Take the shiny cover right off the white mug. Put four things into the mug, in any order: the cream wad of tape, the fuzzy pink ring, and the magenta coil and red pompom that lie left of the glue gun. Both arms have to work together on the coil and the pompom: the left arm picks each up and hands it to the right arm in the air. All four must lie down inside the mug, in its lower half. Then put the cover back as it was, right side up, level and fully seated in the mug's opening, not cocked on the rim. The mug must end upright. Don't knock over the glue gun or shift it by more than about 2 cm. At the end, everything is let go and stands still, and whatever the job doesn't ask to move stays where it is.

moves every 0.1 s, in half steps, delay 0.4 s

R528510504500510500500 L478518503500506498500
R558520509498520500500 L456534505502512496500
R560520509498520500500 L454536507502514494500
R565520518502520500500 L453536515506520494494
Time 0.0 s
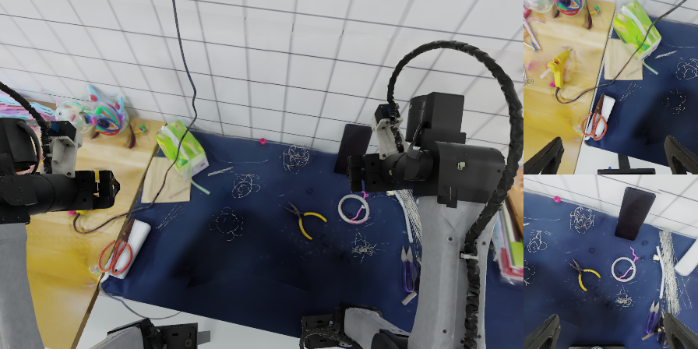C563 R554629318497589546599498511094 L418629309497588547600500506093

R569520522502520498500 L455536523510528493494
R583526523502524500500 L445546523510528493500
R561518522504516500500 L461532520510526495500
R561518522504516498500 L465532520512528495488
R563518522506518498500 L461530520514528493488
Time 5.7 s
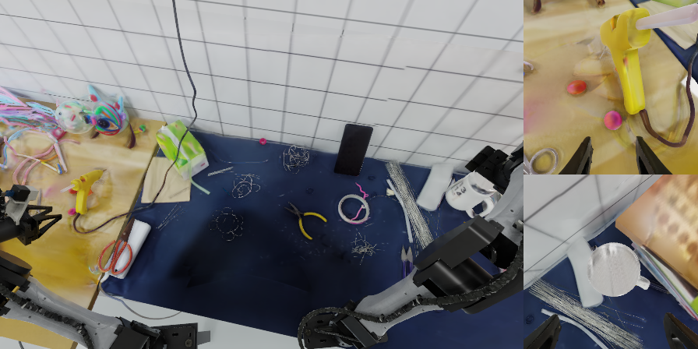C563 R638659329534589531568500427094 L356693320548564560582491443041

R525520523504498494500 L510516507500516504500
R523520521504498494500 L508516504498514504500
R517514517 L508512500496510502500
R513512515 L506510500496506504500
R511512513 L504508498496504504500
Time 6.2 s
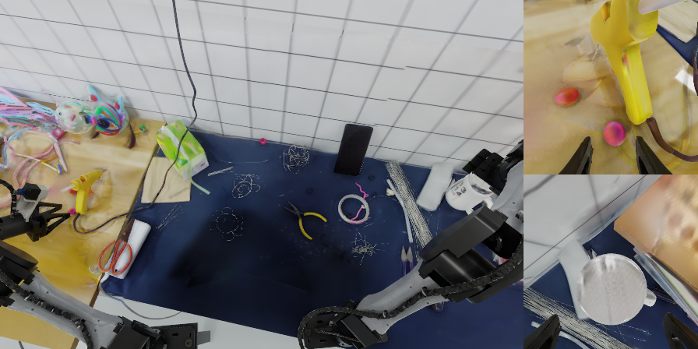C563 R643668332533590530568500426094 L359699324555563555575491435041

R511516513 L504512498496504504500
R511518513 L504514500496504504500
R511514511 L504516500496504504500
R509510511 L504516500496502504500
R510508509 L504518498
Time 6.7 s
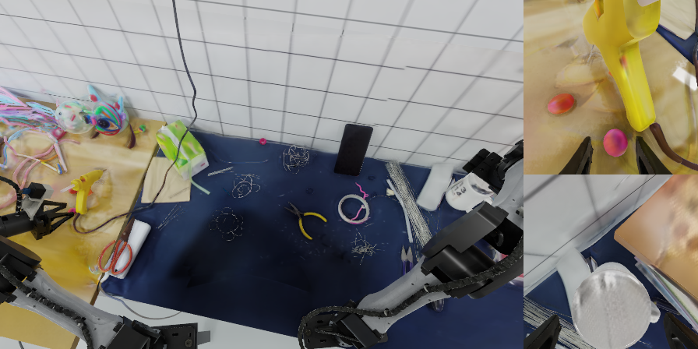C563 R645671334534589531568500426094 L360700325557563553573491432041

R508504508 L502516496
R506502506 L498510498
R506502506 L496506498
R504502506 L498506498
R504502506 L498506498
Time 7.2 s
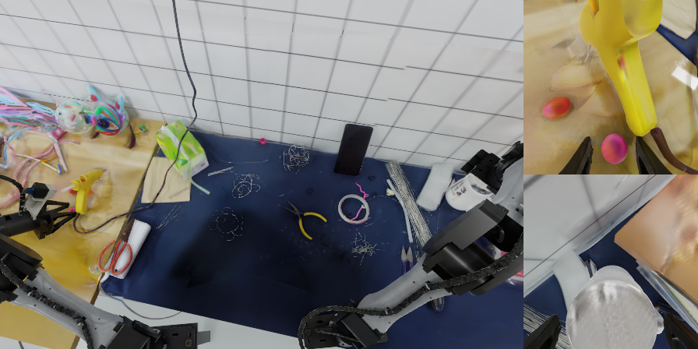C563 R646673335534589531568500426094 L361702325558562553572491432041

R502502504 L498504498
L498504498
L498504498
L498504498
L498504498
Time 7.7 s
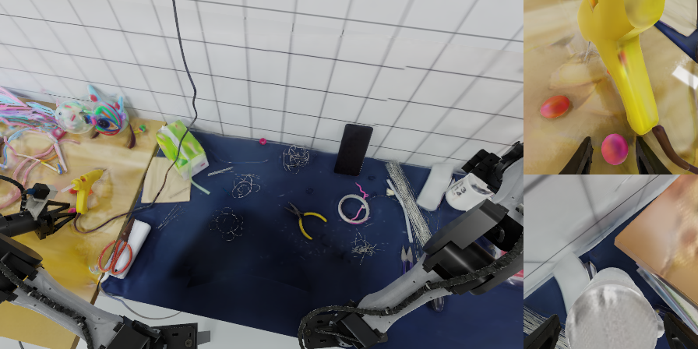C563 R647673335534589531568500427094 L361702325557563553572491432041

L498504498
R498502500498500502495 L498504498496502504495
R498502500500500502495 L498504498498502504495
R498502500500500502494 L500502496496502502494
R498498498500500502494 L502502496496502500494
R498498498500500500494 L502502494496502500494
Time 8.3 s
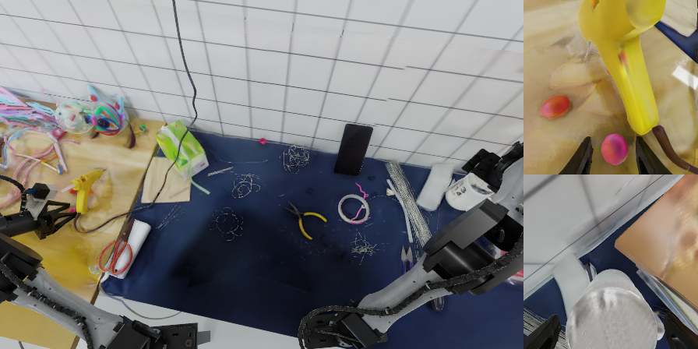C563 R647673335535588532568499427093 L361702325557563553573492432040

R498498498498500500494 L502502494496502500494
R498498498498500500494 L502502494496500500494
R498498498500500500494 L504502494496500498494
R498498500500500500494 L504500494496500498494
R498498500500500500494 L504500494496500498494
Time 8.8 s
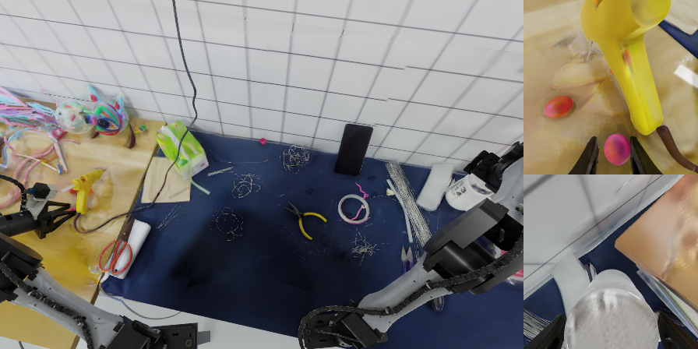C563 R647674335535588532568499427082 L361702326556563553573493432030

R498498500500500500494 L504500496498500498495
R498498500500500500494 L502500496
R498498500500500500494 L502500496
R498498500500500500495
R500498500500500500495 L502500498498500500507
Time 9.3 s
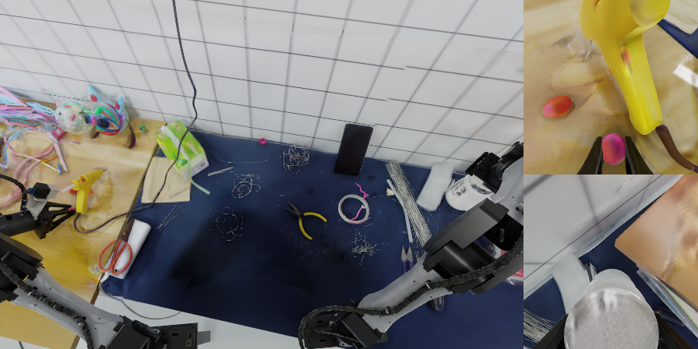C563 R647674335534589531568499427070 L361702326556564553572492431021

R498464498504500494507 L477474489498490500500
R496432496511500489500 L453446481498482500500
R494420470509502490500 L452422465494478496500
R493410446508504492500 L456404457496478492500
R492420435506506494500 L472410456497480490500
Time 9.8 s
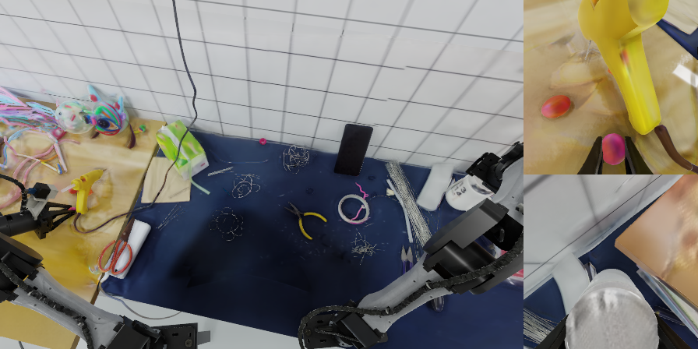C563 R647674335534589531568499427069 L361702325557564552572491432021

R492458423502506498500 L512412467495486488500
R487494421500506504500 L545416477493488488500
R481516419500504506500 L567416482491490485500
R487508439 L553428491497490490500
R491498445504502496500 L556440501496492492500
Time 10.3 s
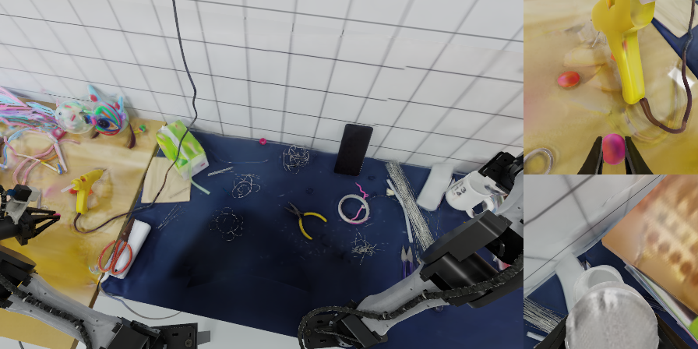C563 R647662327539586533565499424069 L356695317555567550578481440021

R497492448508502492500 L564450502492492492500
R496500438507504490500 L574450502491492489500
R501496450507502490500 L552452509496492496500
R506510464507502490500 L551454511496492498500
R509524477507502490500 L557460511492490496500
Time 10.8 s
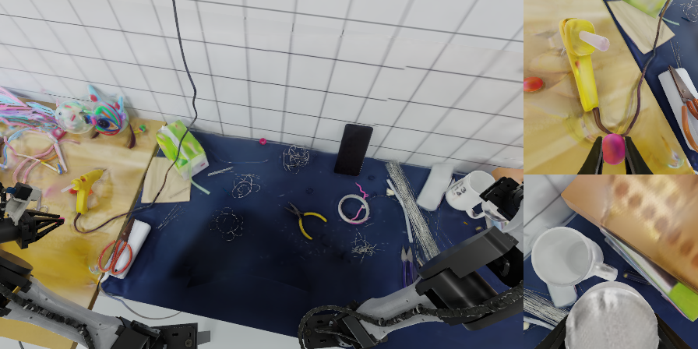C563 R643668312534590528562500422069 L370686311561567543576465445021

R508542472507504490500 L574462510488490493500
R509530477507506490500 L557464515494492498500
R515530489507506488500 L555466517494490498500
R520532503509504486500 L559468517492490498500
R518548505507506488500 L571470514488488495500
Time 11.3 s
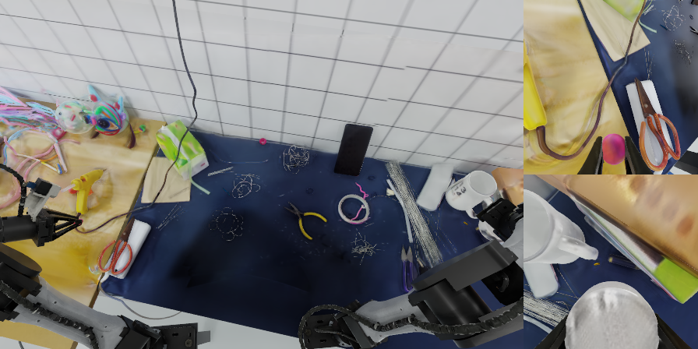C563 R642674303534590525559500420069 L384682310565568535574454451021

R516544503505506490500 L557470517494490498500
R518554505504506492500 L557470519494490498500
R516566507504506492500 L561472520492488498500
R512582505504506494500 L575472518488488495500
R510568503502506494500 L561472520492490498500
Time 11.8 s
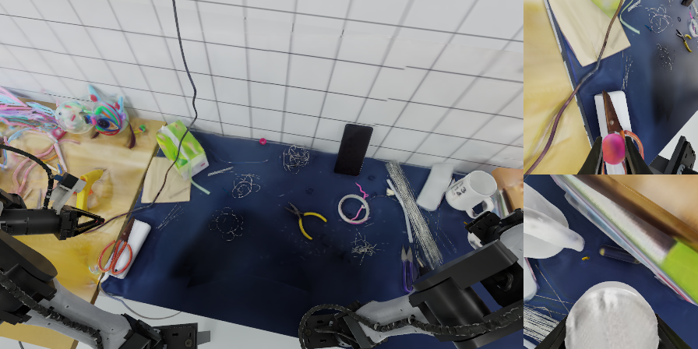C563 R641686299536590525558500418069 L401679310568569524572444459021

R514540503504504492500 L559472521492488498500
R518516505505504490500 L563474520490486495500
R518508505505504490500 L577474518486486495500
R510512505502504494500 L563472520492488496500
R504516500 L563470522492486496500
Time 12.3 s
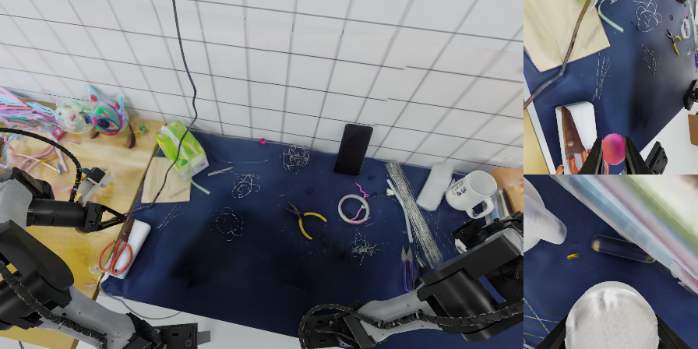C563 R641699299535590524556500417069 L415677310569571515571438467021

R502518498 L567470520492484494500
R502518496 L581470519490484493500
R502516496 L569470520494488494500
R500514496 L569468522495486490500
R500512498 L573468524493484488500
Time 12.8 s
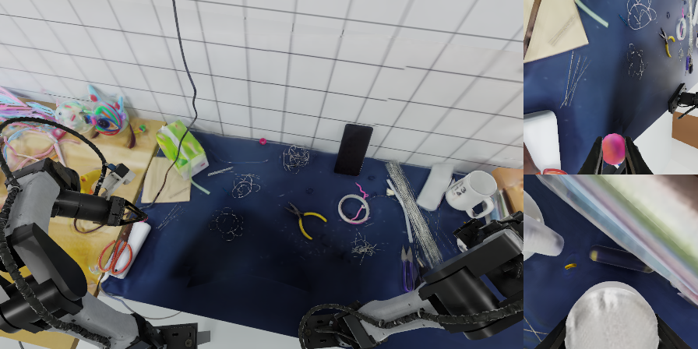C563 R643699300538589525556500417069 L428675309569572506571433478021

R500510498 L583466523491484485500
R500508498 L577464522497486486500
R502504498502502500522 L567464522499484486500
R502502500502500500522 L557466521499484486500
R500502500500500500513 L553466521501486484500
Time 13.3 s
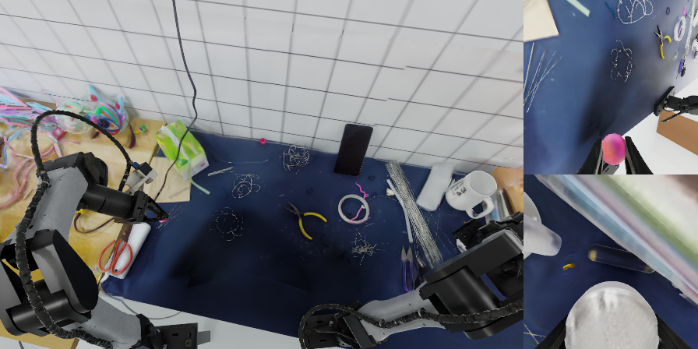C563 R643700300539589525556499417069 L442674309569573497572431490021

R496502502 L549468521503490484500
R496504500 L543468521505490484500
R496504498 L537468520507490484500
R496504498 L533468520509492484500
R496502498 L531468520511492485500
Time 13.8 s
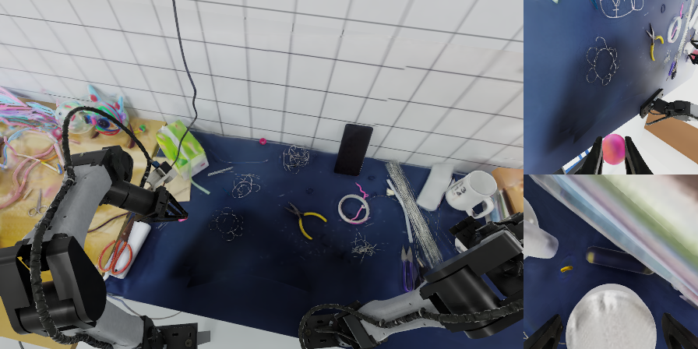C563 R644700300540588525555499416090 L454672308570571492571430500021

R496502498 L531468520511492485500
L533468520511494485500
L529470520511494487500
L523470519513494487500
L517470521515494487500
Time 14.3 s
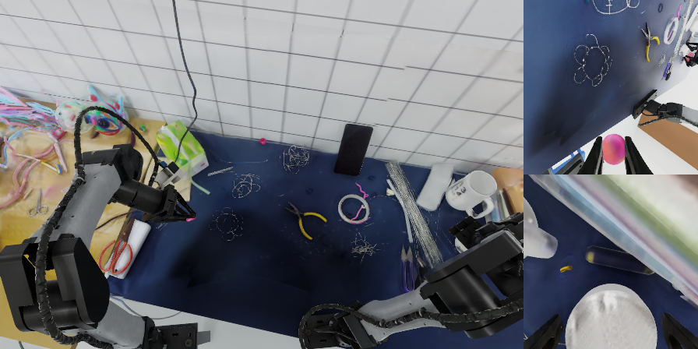C563 R644700300540588525555499416090 L458671308571570490571429505021

L513470521515496487500
L513472521515496487500
L513472519515496485500
L511474519515496487500
L509478515511498491500
